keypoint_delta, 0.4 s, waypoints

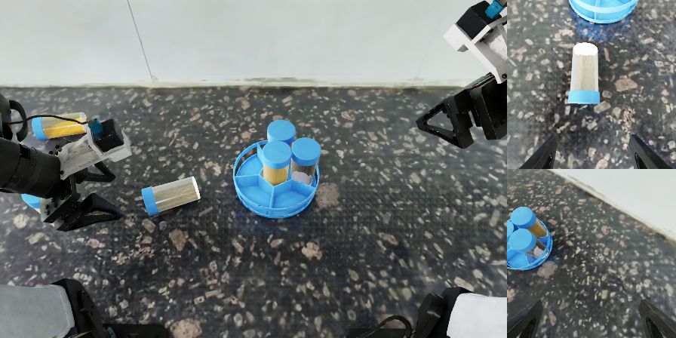R 269 351 358, -38 75 54, 83 1 56, 94. L -223 455 284, 52 83 21, 38 0 -93, 71. Camera 547, -1 81 59, 100 1 0

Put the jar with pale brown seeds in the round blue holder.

R500500500496500498503500503 L512516519511491499509492508
